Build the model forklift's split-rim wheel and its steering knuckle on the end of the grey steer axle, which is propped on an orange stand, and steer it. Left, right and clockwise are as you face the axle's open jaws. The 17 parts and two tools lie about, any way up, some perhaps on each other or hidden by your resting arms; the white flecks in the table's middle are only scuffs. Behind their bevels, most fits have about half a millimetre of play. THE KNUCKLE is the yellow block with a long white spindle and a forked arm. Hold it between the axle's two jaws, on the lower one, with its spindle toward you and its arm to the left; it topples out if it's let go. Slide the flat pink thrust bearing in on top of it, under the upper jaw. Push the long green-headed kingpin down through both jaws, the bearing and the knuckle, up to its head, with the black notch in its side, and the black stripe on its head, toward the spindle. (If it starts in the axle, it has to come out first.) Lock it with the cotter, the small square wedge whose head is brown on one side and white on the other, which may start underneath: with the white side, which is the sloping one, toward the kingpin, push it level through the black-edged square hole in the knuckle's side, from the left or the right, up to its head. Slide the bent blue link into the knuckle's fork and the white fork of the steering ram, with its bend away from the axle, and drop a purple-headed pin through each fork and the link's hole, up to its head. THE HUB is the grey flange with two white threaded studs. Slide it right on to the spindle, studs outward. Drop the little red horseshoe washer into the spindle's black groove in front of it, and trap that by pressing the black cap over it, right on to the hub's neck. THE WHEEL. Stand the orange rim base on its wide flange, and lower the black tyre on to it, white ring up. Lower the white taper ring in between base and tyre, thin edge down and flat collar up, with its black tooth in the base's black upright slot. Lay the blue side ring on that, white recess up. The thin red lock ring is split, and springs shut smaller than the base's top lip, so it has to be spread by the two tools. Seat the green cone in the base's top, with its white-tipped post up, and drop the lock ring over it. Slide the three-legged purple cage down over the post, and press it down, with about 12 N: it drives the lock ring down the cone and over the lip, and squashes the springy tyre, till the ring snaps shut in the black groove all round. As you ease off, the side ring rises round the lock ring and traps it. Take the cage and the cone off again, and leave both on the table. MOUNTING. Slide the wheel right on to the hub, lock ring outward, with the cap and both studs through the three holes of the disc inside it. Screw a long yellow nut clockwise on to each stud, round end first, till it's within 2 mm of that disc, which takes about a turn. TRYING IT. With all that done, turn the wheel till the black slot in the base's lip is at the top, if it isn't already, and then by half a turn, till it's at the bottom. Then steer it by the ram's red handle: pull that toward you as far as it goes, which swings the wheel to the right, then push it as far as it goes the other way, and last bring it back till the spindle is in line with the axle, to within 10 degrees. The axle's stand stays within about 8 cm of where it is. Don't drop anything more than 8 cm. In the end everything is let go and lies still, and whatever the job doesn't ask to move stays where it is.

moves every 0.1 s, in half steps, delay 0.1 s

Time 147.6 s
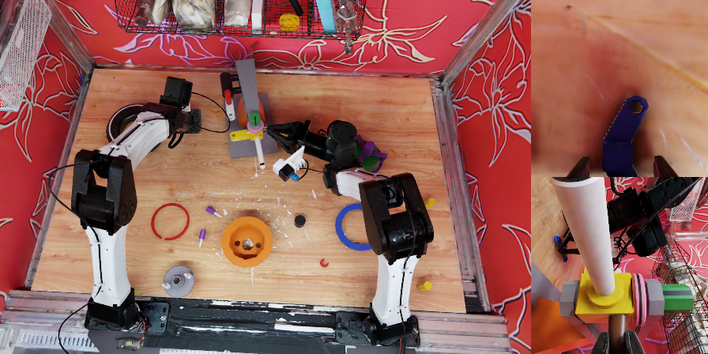C568 R502688357407499538501400500013 L444723383497587550600501504042

L496502515
L495496514
L496498511
L496498511
L494498512
L494498509
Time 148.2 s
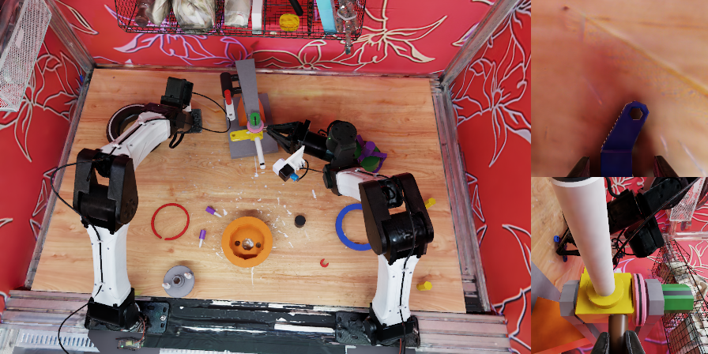C568 R502688357407499538501400500013 L444724384497586551600500504042

L496498505
L500498503
hold
hold
hold
